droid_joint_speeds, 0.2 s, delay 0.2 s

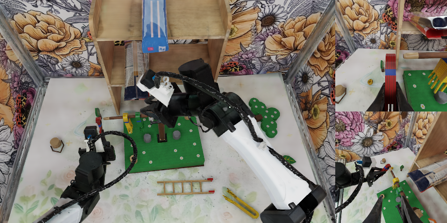R joints 36 109 122 -49 -30 -19, 365 58 355, 29 82 -50, 94 -34 0, 30. L joints -23 74 27 34 -27 -6, 374 225 176, 97 7 -21, 7 -100 -1, 14. Camera -8 14 926, 53 -2 -85, -2 -100 1

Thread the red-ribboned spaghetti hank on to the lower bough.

[0.00, 0.00, 0.00, 0.00, 0.00, 0.00, 0.68, 0.00, 0.01, 0.00, 0.01, 0.01, -0.01, 0.90]
